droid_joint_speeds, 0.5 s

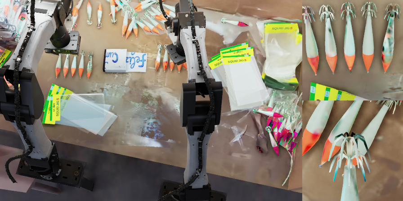R joints 15 130 117 -76 0 -22, 429 -113 87, 1 0 -100, 61 -79 0, 14. L joints 3 109 95 -77 0 -5, 354 252 135, -1 0 -100, 15 -99 0, 59. Camera -75 -114 1168, 30 6 -95, 21 -98 0

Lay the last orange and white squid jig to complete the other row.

[-0.07, 0.19, 0.15, 0.03, 0.00, 0.42, 0.91, 0.00, 0.01, 0.00, 0.00, -0.01, 0.00, 0.36]
